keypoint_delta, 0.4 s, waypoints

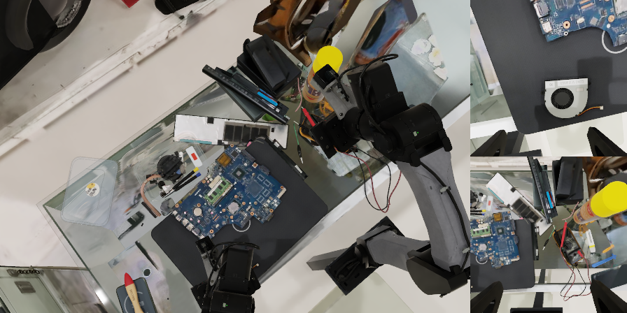R 190 831 298, -28 89 37, 79 -1 62, 92. L -25 1029 -9, -10 98 19, 89 1 46, 85. Camera 1133, 0 97 26, 100 0 0

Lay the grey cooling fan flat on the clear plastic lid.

R500500500 L528516515485492528486494509
